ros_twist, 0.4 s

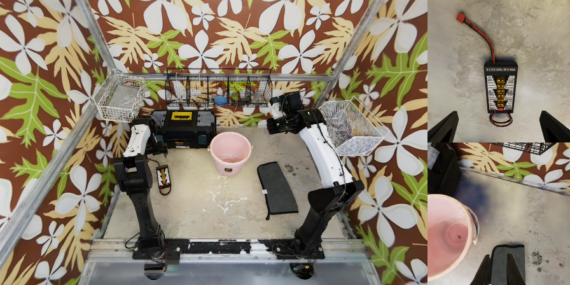R 440 -198 323, 60 11 -79, 23 -97 3, 15. L 402 365 126, -2 -1 -100, 30 -95 0, 89. Camera -117 66 894, 63 0 -78, 0 -100 0

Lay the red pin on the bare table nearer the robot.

right_twist: {linear: {x: 0.010, y: -0.106, z: 0.048}, angular: {x: 0.04, y: -0.15, z: -0.23}}
right_gripper: {position: 0.014}
left_twist: {linear: {x: 0.000, y: 0.000, z: 0.000}, angular: {x: 0.00, y: 0.00, z: 0.00}}
left_gripper: {position: 0.088}
